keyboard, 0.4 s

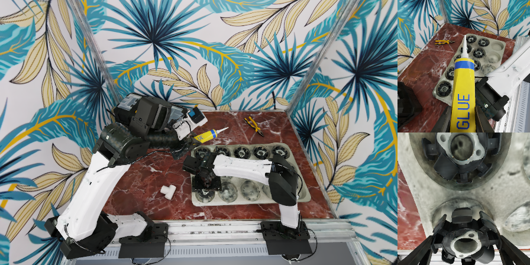R 47 796 291, 1 100 0, 100 -1 4, 82. L -2 444 319, 71 59 39, 44 7 -90, 28. Camera 862, 1 79 62, 100 -2 0

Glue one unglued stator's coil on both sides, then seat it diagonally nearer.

R> x16 L> s1 x3
